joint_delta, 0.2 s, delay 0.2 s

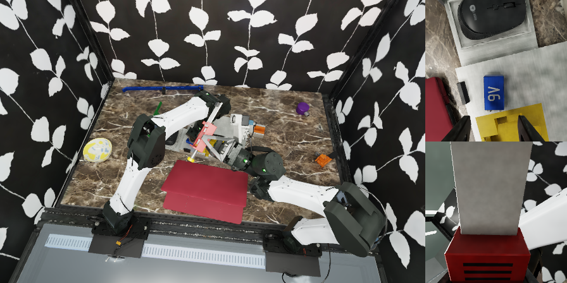R joints 51 74 31 76 -25 73, 176 19 375, 17 86 49, 58 31 -75, 50. L joints -39 131 118 -82 -20 -107, 364 81 93, 13 31 -94, 92 -39 0, 45. Camera -175 -28 909, 54 4 -84, 9 -100 2

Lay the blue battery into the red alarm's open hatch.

R500500500500500500459 L512499456542503507501
